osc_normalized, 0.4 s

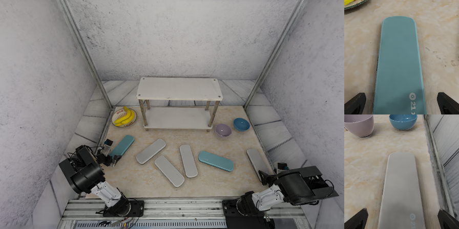R 172 -499 57, 86 9 -50, 8 -100 -3, 94. L 296 428 39, 63 -38 -68, -49 -87 3, 94. Camera -126 64 900, 66 -1 -75, 0 -100 1

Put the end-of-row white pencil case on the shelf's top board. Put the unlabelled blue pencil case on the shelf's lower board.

[-0.001, 0.003, -0.163, 0.004, 0.005, 0.000, -1.00, 0.003, 0.001, -0.077, 0.000, 0.000, 0.000, -0.99]
